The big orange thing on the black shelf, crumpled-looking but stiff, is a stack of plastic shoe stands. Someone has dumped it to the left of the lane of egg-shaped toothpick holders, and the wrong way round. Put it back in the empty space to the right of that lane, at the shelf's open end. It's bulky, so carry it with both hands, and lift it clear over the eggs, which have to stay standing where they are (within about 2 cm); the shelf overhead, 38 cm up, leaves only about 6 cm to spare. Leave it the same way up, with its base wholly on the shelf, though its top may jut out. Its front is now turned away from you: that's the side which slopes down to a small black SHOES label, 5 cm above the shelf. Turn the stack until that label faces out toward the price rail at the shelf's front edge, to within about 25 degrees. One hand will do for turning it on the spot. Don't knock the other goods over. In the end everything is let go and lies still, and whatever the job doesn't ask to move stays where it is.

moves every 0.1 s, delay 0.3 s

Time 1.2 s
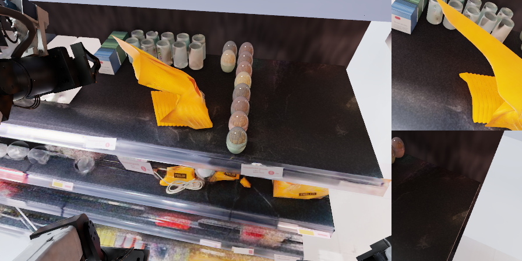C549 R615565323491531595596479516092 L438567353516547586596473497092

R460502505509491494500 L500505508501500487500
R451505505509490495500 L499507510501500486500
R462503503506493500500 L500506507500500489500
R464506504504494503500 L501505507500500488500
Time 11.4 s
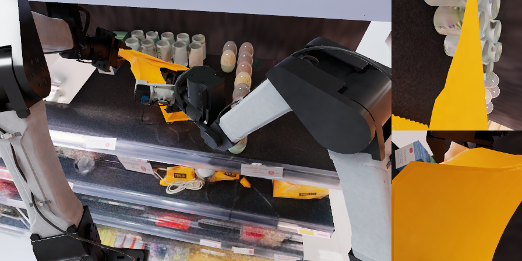C549 R474592378441504581526407524035 L446596410550553569531415542029

R502474481504488500490 L496472475508493498490
R504471483504489502490 L500467480509494498490
R506468484504490503490 L503464482510495499490
R507466483504491503490 L504462482510496499490
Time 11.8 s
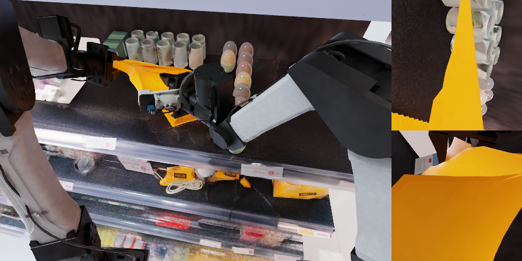C549 R475592372433510573514404526035 L443598400544549575520413545029

R507466485505492504490 L505460486511496500490
R505469489504493504490 L504461491510498501490
R504471490503494505490 L504464492509498501490
R504473490502494505490 L504466493509498501490
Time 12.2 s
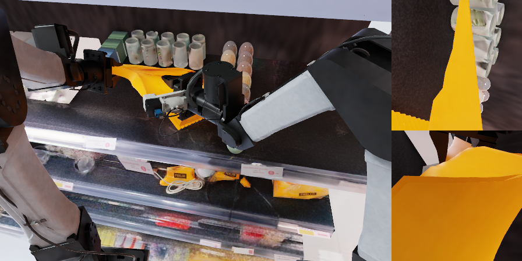C549 R477590368428512568508403525035 L444597394541547578514412545028

R505473489502494505490 L505467492509498501490
R506473489502495505490 L505466492510498501490
R506472489502495505490 L505465492510498502490
R503473490502495506490 L503466494510498502490
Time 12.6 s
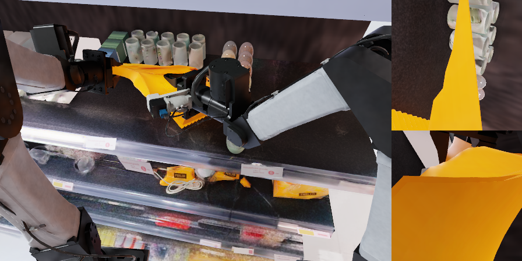C549 R478588367426512566506403524035 L445596391540546579512412545028

R502475493502496506490 L502467497510499502490
R500477494501496506490 L501469499509500503490
R500478494501497507490 L501470499509500503490
R500478494501497507490 L501470499509500503490
